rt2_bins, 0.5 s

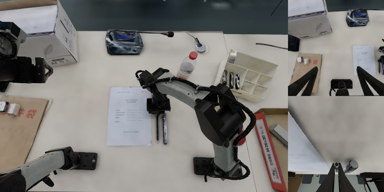R 213 -52 19, -38 -2 -93, 4 -100 1, 8. L 273 352 323, 48 1 -88, 0 -100 -1, 94. Camera 54 2 728, 34 2 -94, 4 -100 0

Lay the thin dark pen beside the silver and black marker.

0 128 128 129 129 129 127 255 128 128 128 128 128 128 0
